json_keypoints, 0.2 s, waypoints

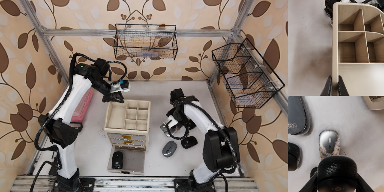R 308 -222 107, 16 8 -98, 76 62 17, 60. L 334 64 278, -5 -63 -77, -100 8 0, 9. Camera -129 -58 883, 63 1 -78, 1 -100 -1
{"right": {"points": [288.4, -230.5, 225.3, 277.0, -246.4, 100.3, 338.0, -196.7, 114.0]}, "left": {"points": [339.4, 139.3, 371.1, 319.1, 64.6, 278.3, 348.1, 62.4, 278.3]}}

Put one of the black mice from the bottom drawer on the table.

{"right": {"points": [327.7, -222.7, 222.7, 318.5, -238.0, 98.4, 376.2, -193.0, 110.7]}, "left": {"points": [339.4, 139.3, 371.1, 322.3, 64.4, 278.3, 345.0, 62.6, 278.3]}}
